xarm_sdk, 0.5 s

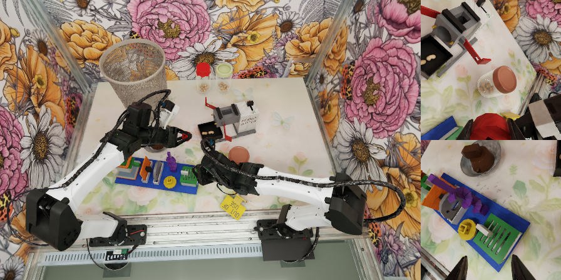R 191 2 150, 48 54 -69, 39 -84 -39, 44. L 279 47 235, 26 -83 -49, -59 -54 60, 34. Camera -155 -19 937, 51 -2 -86, -4 -100 0
right.set_servo_cartesian([191.4, 1.8, 149.8, -150.6, -38.0, 5.8])
right.set_gripper_position(394)
left.set_servo_cartesian([278.8, 47.2, 234.6, 129.3, -38.9, -9.7])
left.set_gripper_position(301)

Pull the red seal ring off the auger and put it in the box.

right.set_servo_cartesian([176.9, 30.0, 118.5, -170.7, -47.4, -14.5])
right.set_gripper_position(388)
left.set_servo_cartesian([281.5, 52.6, 240.7, 132.3, -41.0, -12.3])
left.set_gripper_position(250)
